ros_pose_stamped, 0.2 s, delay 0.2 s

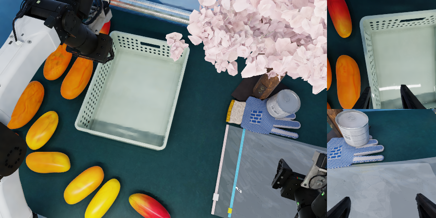R 371 -309 59, 81 1 -59, 1 -100 -1, 92. L 488 289 154, 32 -10 -94, -3 -100 9, 43. Camera 161 6 762, 35 11 -93, 31 -95 0
right_pose: {position: {x: 0.3714, y: -0.3092, z: 0.0592}, orientation: {x: -0.890, y: 0.000, z: -0.455, w: 0.005}}
right_gripper: {position: 0.0916}
left_pose: {position: {x: 0.4878, y: 0.2893, z: 0.1539}, orientation: {x: 0.986, y: -0.007, z: 0.162, w: 0.048}}
left_gripper: {position: 0.0428}

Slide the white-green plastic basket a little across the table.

right_gripper: {position: 0.0918}
left_pose: {position: {x: 0.5131, y: 0.3073, z: 0.1396}, orientation: {x: 0.986, y: 0.040, z: 0.155, w: 0.039}}
left_gripper: {position: 0.0427}
